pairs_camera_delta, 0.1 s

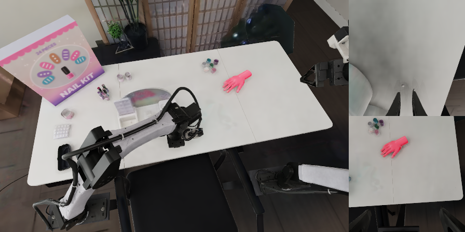R 443 -118 497, -7 -6 100, 99 -11 6, 92. L 1 110 722, -2 45 89, 14 88 -45, 14. Camera 724, 0 -43 -90

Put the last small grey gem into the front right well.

R: position x=+0 y=+0 z=+0 rotation rx=+0.0 ry=+0.0 rz=+0.1 | L: position x=-1 y=-4 z=+0 rotation rx=+0.9 ry=-0.1 rz=+0.1 grip=+1
